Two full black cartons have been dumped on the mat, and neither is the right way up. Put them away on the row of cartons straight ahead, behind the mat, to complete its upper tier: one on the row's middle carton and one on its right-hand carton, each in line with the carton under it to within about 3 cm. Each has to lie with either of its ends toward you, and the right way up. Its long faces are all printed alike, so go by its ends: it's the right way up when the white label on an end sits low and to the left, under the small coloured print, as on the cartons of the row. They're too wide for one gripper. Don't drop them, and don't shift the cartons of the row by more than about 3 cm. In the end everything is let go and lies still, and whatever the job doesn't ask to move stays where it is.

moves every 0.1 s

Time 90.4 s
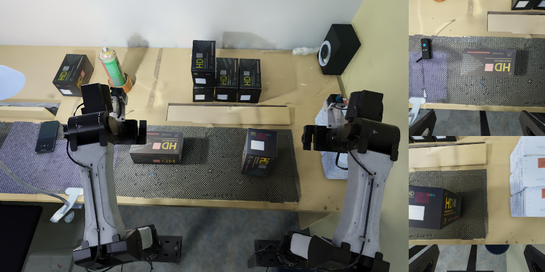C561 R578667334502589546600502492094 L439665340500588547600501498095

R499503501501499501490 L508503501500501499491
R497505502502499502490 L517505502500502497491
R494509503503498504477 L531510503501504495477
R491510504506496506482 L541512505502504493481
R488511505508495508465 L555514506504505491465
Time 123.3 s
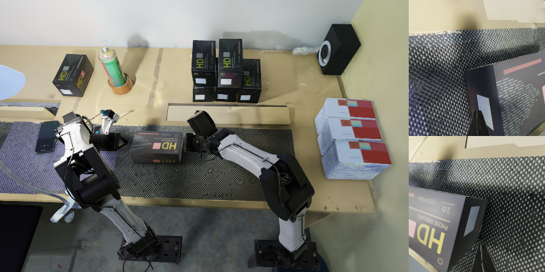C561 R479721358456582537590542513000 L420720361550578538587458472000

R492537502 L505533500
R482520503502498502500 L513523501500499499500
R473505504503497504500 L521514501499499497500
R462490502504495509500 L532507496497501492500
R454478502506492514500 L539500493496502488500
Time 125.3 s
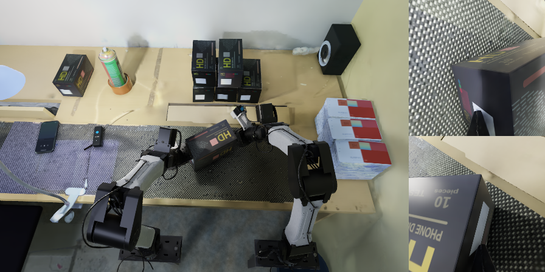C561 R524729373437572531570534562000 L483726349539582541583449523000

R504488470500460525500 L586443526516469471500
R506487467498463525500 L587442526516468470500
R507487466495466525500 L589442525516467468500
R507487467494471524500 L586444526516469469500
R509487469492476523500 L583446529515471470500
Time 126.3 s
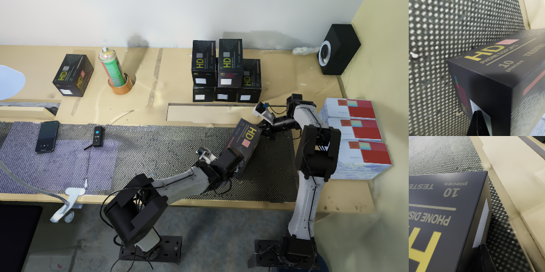C561 R543730378421561511532526591000 L518725338532581548558443558000

R502494493497499508500 L494499510504494502500
R508494499498500507500 L487503503502495505500
R512494506499501506500 L479507496500495507500
R509497504498501506500 L482507495500496506500
R505500499497501506500 L484506496500496504500
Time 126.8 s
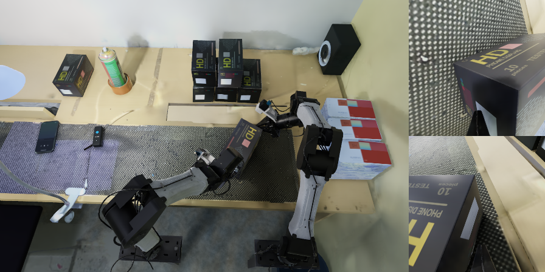C561 R547728381421560513532521592000 L516726337529582549559444559000

R500501493495500506500 L488506498500497503500
R498501493495500506500 L490506499501497503500
R498501493495500507500 L491505500501497503500
R497501493495500506500 L491505500501497503500
R498501495496500505500 L493503501501497502500
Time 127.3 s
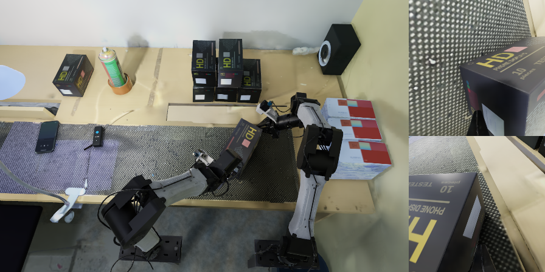C561 R546728380419558511531525592000 L514727337527583549559446560000

R500499497498500504500 L495502501
R501498499 L498500501
R501498500
hold
hold
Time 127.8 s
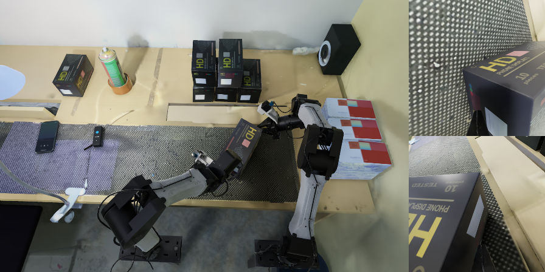C561 R546728379418555511530527591000 L513727337525583550558446561000

hold
R501489500499502499500 L500497499501503500500
R503476499499504499500 L499495498502505500500
R506456497498508499500 L498492496504509501500
R509437495498512499500 L497490495506512502500
R511418490498517498500 L496487496509517503500
R511412483496521498500 L495485497511520504500
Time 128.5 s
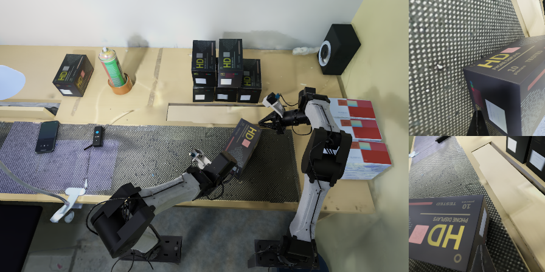C561 R549712378419556519540528587000 L510723335528580553565443551000

R508421472493526499500 L494484501514526505500
R506433464490531498500 L493483504517531506500
R502459457489535498500 L492486509519535506500
R501477457490538497500 L494487512521539507500
R498502457491540496500 L498491517522541507500
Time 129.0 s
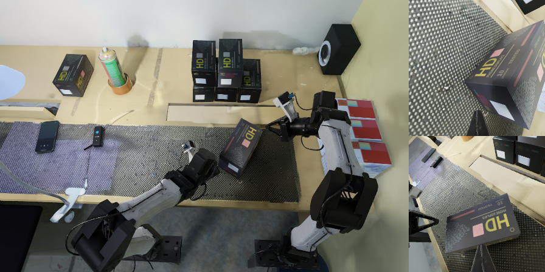C561 R548692358429560538567540563000 L502720338540572557579442518000

R495517462493540496500 L503492519523543507500
R492533468495541496500 L507495521524544506500
R494540474497542496500 L511498522524545506500
R496545484499544495500 L516504521525546506500
R498545492500545495500 L519505522526546505500
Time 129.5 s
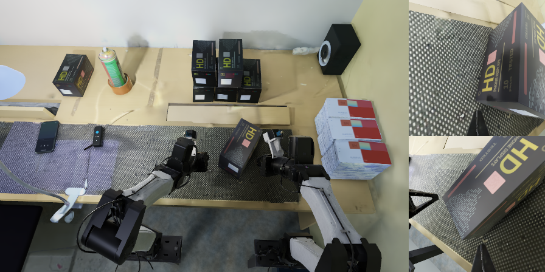C561 R538712335450572548587543525000 L498723346556566550582451472000

R501539506503546496500 L526501523527544503500
R504532516504546497500 L530496525528542502500
R508517527507543498500 L531493521526537500500
R509508532509538499500 L529495517523532500500
R503494534512528502500 L528494505516524498500
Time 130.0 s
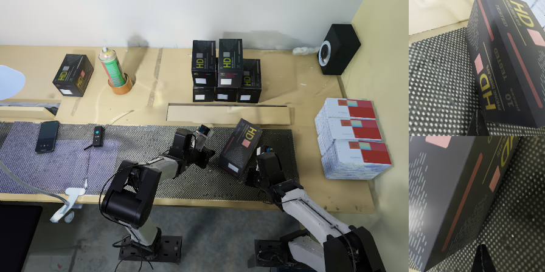C561 R535729333476581554592536487000 L505728353571560538565465433000

R495486532514519503500 L530492496511518496500
R483471533517510508500 L533490485506517493500
R474459535520504512500 L536489477502519491500
R470449536523500515500 L535488472499520489500
R468446533523497517500 L533488470498521487500
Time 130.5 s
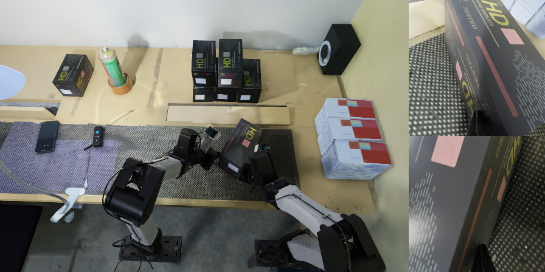C561 R532728337478578559590539482000 L511726351576556533557467425000

R474444531523497515500 L536481471498520487500
R480441528522497513500 L539474471500520487500
R484427531524495513500 L544460475502521486500
R487414533526494513500 L549447478504521485500
R488402544527492512500 L550433492505520485500
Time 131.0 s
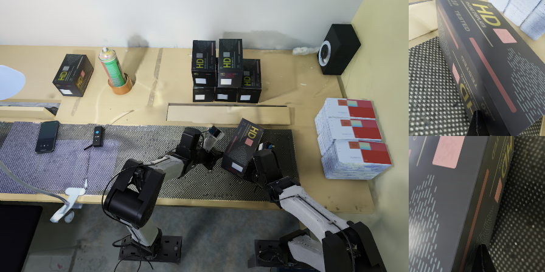C561 R536724337480578559590538480000 L514722350577555531555467423000

R488397552528490511500 L550426503506519485500
R491400560527490509500 L553429512506519485500
R495408563527489507500 L555435514506519486500
R498423565524489506500 L558452516504520487500
R501434566523489504500 L559465516501520489500
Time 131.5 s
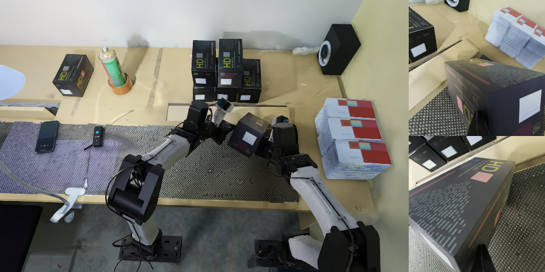C561 R545705354480573565590540482000 L524700368581545537552474419000

R504442569523491504500 L560476518500521489500
R505447571523492503500 L561483519500521489500
R503454569523493503500 L560491516501523489500
R500458568524494502500 L559496513501523490500
R496464560524494503500 L555502506501523490500
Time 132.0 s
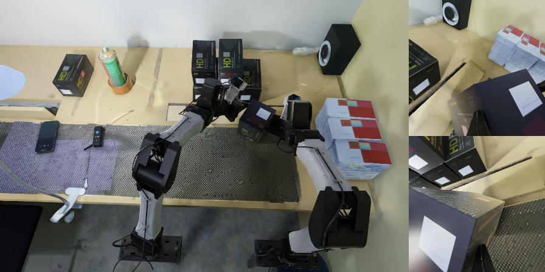C561 R556702372484572568590539481000 L536696387585539535546475415000

R492468553523493503500 L553507500500522491500
R486471540520492503500 L546510489499521493500
R481474530517492504500 L540512480497520494500
R485477521514494502500 L531516477496517497500
R493480518512498500500 L524519478495514498500
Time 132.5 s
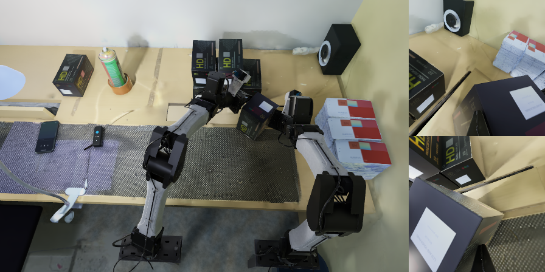C561 R559705380483570570590540482000 L540697397587535535544477413000

R504483516510502498500 L515520486495510499500
R514487514509505495500 L506521495496505500500
R522488511508507495500 L498521501497504501500
R528489507508508494500 L491522507497502501500
R525488507508507494500 L494521505497503501500
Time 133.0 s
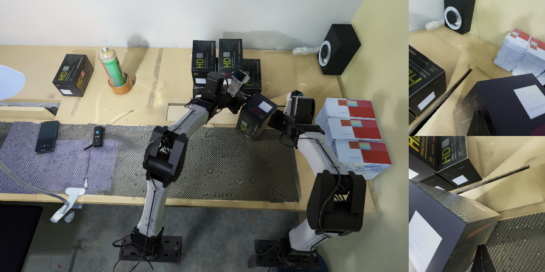C561 R561706380484570569590539481000 L540699397586537535545476414000

R518488507508505495500 L498517503498503500500
R511487507508504495500 L501510501500504499500
R508487507508503495500 L504506500501505499500
R509487507508504496500 L505506500501505499500
R508487507508504496500 L505506500501505499500
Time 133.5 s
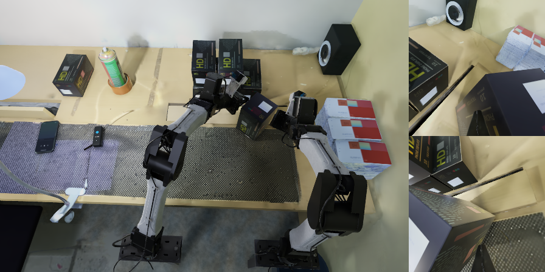C561 R564706380487570570590537479000 L538702398586538534545475414000

R507487507507503496500 L504505500501504499500
R505486506507502497500 L503503499501503499500
R503486505506502498500
R501489503504501499500 L501497501
R500495501 L500497502
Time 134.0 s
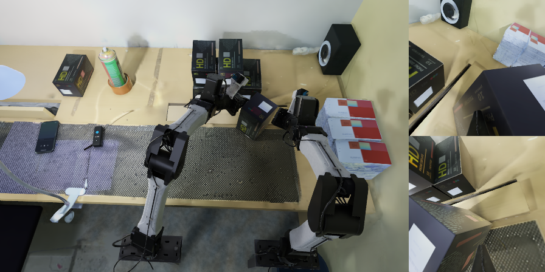C561 R566703381492566575591535479000 L539703397587538531542474413000

L500497502
R499502499 L499499502
R499502499
R500502499
R500502499
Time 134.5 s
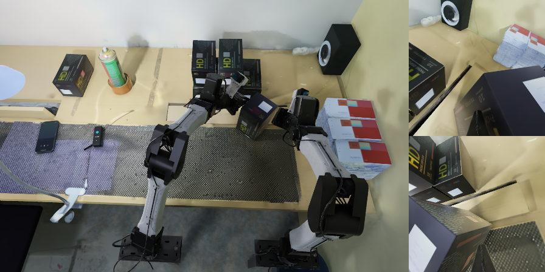C561 R566702381492566575591535479000 L539703398587537531542475413000

R499502499
R499502499
R499502499
hold
R500502499
R495506494503503499500 L494503499501501502500
R489510489507506497500 L488505498503502503500
R481514483512511495500 L483508493505503505500
R476507485519515493500 L481512486506505507500
R480498491523517493500 L484511480506506507500
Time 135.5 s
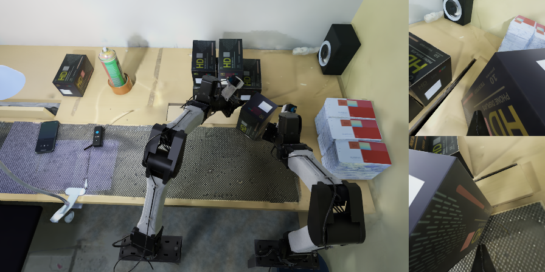C561 R558713372500564577592530475000 L534709398586541531542480411000

R487491497525518494500 L488500479508506506500
R496485503523517496500 L492488481508506504500
R499482504521515497500 L494481485508505502500
R502483506516512499500 L496480489506503501500
R504487506511509500500 L497484490503502500500
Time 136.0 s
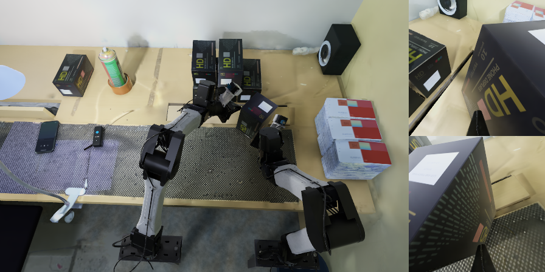C561 R553712370515547587591529469000 L531711394585543530538488408000

R504492505507506501500 L498486491
R503497503504504501500 L498485492
R501500502502502500500 L498485492
R501501501 L498485492
R500502501 L499486494
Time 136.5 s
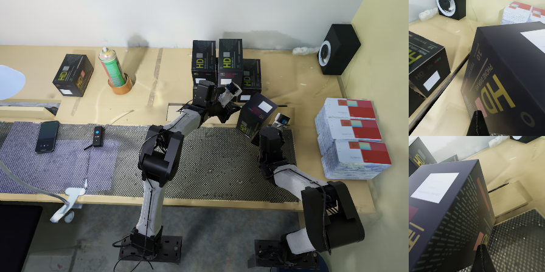C561 R555710371518543588589531467000 L531710393585543530538489408000

R499503500 L500490496
R499503500 L500498497
R499502500 L500504498
L499505498
L500503499
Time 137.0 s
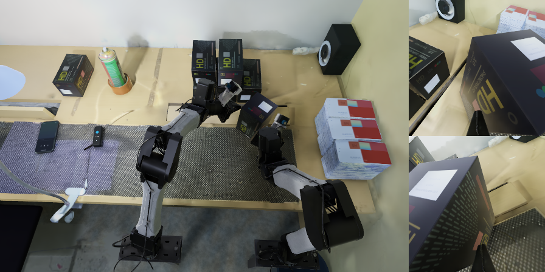C561 R554711371518543588589530466000 L531707392586542529537489408000

L500502500
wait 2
R494496503501499501500 L505500495500501500500
R488493506501499502500 L511499489500502500500
R480485510504496504500 L519500478498506499500
R475477514507493506500 L525498472496510498500
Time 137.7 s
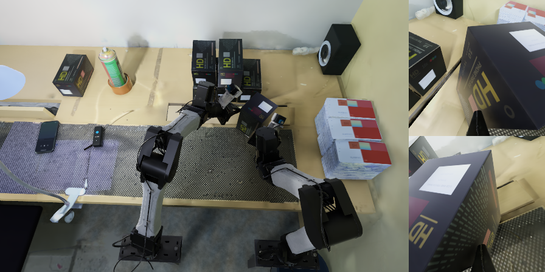C561 R551710372516543589589532468000 L531709390586544528536487408000

R475472514509491507500 L530495468496512496500
R471468515511489508500 L531495465495514495500
R474467516511487507500 L531493466495512495500
R476466516512484506500 L531491466496509495500
R478466517512480505500 L533490466496506496500
R480465516513476504500 L534489465496503496500
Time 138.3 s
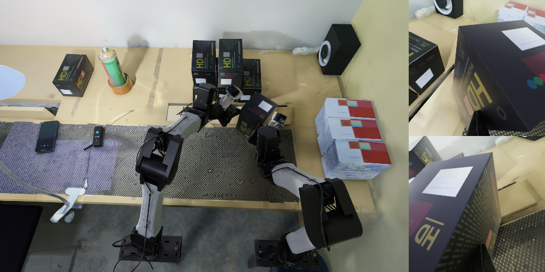C561 R551710373514543589590532470000 L531709389585544529538487408000

R481466515513472503500 L536488467496500496500
R480466514514469502500 L538486468497499495500
R479466513514467502500 L539484470498497495500
R476467511514466501500 L538482473499496495500
R474468510514465501500 L538480476500495494500
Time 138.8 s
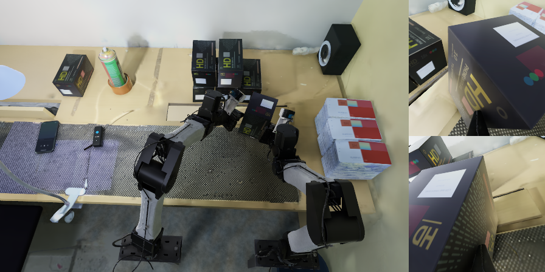C561 R557709376499542591594532486000 L533709385579547540552485416000

R472469510514464501500 L537478480501494494500
R471469511514463502500 L537475482503494493500
R470469511513463502500 L536473485504493492500
R469467511514462502500 L536468487506492491500
R467465510514462502500 L536463489507492490500
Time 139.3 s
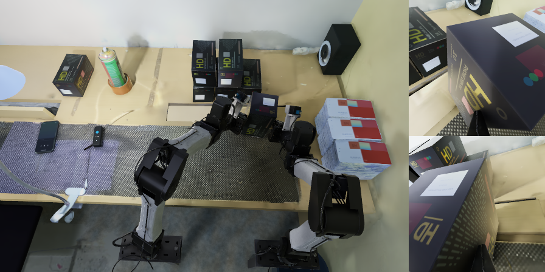C561 R562709379478539590594531509000 L536709383568549554568485428000

R466462509515461502500 L535456491508491489500
R465459507516461502500 L535450492510491487500
R465459505516461503500 L535447492510491486500
R465461503515461503500 L536444492511491485500
R464461509514467503500 L535445502510497486500
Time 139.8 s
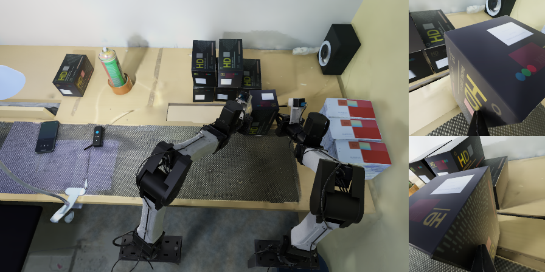C561 R563706385459534585590530532000 L537707383556549567581486443000

R464461514514473503500 L534446511509503487500
R462462519513477503500 L534449522508508488500
R461465522512479504500 L535456528507511488500
R460470524511481504500 L534475529503513491500
R460475524510482503500 L533491524500514493500
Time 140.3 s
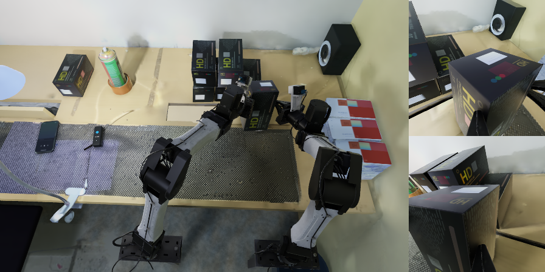C561 R563701397454527585588526539000 L538695397556542571582483446000

R462480524509483503500 L535499520499516494500
R463485525508484503500 L538504516499517495500
R464490522507485503500 L540508511499517495500
R465493519506485503500 L541511507498517495500
R465496510504486503500 L541514497497517496500
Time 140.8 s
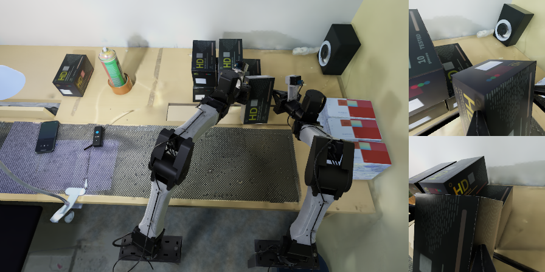C561 R562701409453522585588522543000 L537695411558542570581481445000

R466499503502486503500 L542516489497517497500
R473500498500489502500 L535517485497514498500
R480502498499492502500 L529518487496511499500
R491505500498496501500 L518520493496507500500
R502509502498500500500 L507523501497503502500
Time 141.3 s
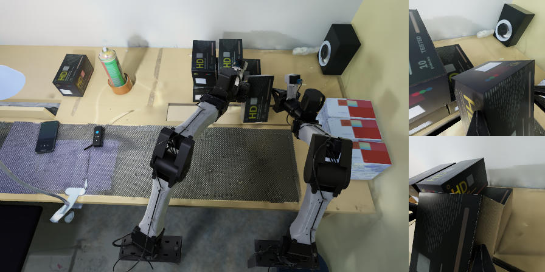C561 R562701411453521586588522543000 L537696413559542569580481444000

R510511503497501500500 L499524503497501502500
R518511502498502500500 L490524506497499502500
R517507502 L493523505497499502500
R514502502 L496522503497500502500
R509499501 L499518503
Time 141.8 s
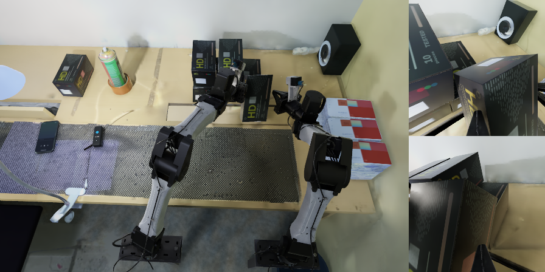C561 R565705411454523586588523541000 L535698413559543568580480444000

R505499501 L501517502
R505499501 L501517503
R505499501 L500517503
R504499501 L500517503
R503498501 L500513503
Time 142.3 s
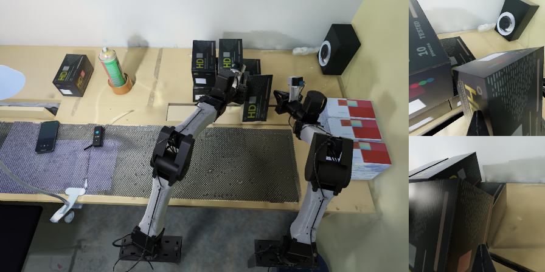C561 R566705411455523586588523540000 L536701413559545567580480443000

R500497501 L500505502
L500498502
L500496501
R499502499 L500495502
R500502499 L500496501
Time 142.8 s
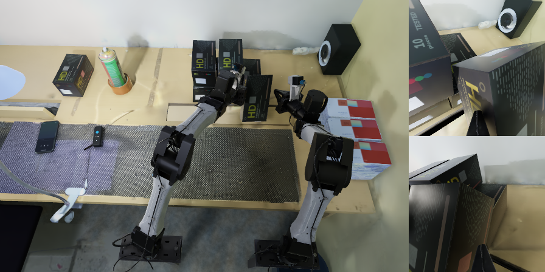C561 R566704411454522586588523542000 L536703413558546567580480444000

L500496501
L500496501
L500496501
L500496501
L501496501
L500497500
L500497500
R502507496497500500500 L496504496500499500500
R505514492495500500500 L492511492498498500500
